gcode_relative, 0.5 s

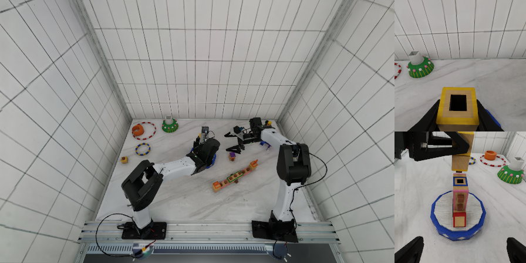R 414 -112 159, 4 93 -37, 100 -2 6, 91. L 407 35 211, 95 8 -30, 5 -100 -8, 31. Camera -129 61 893, 65 0 -76, 0 -100 0

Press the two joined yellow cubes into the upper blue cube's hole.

T1 G91 G1 X0.0 Y0.0 Z0.0 A0.0 B0.0 C0.0 S91.8
T2 G91 G1 X0.2 Y-0.6 Z-5.0 A-0.1 B-0.3 C0.1 S0.0
